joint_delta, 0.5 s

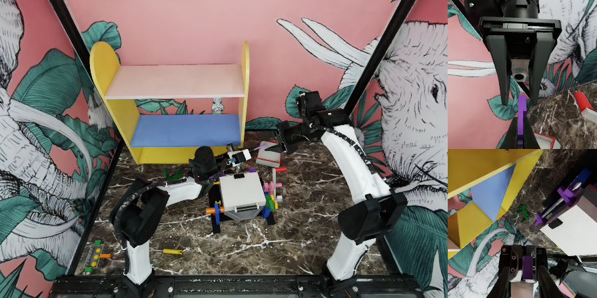R joints 13 104 115 -70 -39 75, 384 -109 304, 24 69 -69, -69 -38 -62, 29. L joints -34 109 63 58 35 31, 378 -71 286, 33 -93 19, -71 -37 -59, 5. Camera -112 36 878, 64 0 -77, -1 -100 0

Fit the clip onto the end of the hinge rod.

R510504484525514519499 L500500500500500500495
